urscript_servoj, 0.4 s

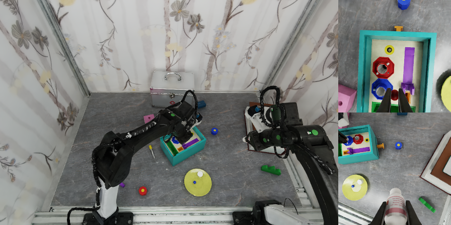R joints 5 61 75 -71 -8 -14, 241 -259 264, 49 19 -85, 36 -93 0, 28. L joints -43 112 92 -45 3 13, 338 -17 128, 28 -31 -91, -84 -54 -7, 12. Camera -127 59 881, 63 -1 -78, -1 -100 0
servoj([0.0872, 1.0633, 1.3005, -1.2408, -0.1380, -0.2411]) # right
rq_move(180) # right
servoj([-0.7578, 1.9468, 1.6052, -0.7929, 0.0530, 0.2185]) # left
rq_move(223) # left

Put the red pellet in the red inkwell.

rq_move(255) # right
servoj([-0.6988, 1.9229, 1.4181, -0.4453, 0.0541, 0.0249]) # left
rq_move(255) # left
